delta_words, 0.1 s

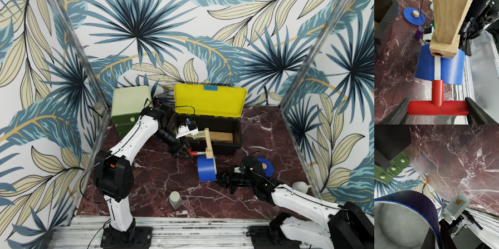R 125 781 309, -85 46 24, 19 70 -68, 5. L 13 681 380, 73 61 -30, 5 -49 -87, 67. Camera 904, 1 79 61, 100 -1 0

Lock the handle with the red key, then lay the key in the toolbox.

R right 0 tipaway 0 close 5 L right 6 down 3 away 1 tipnear 1 cw 1 close 40
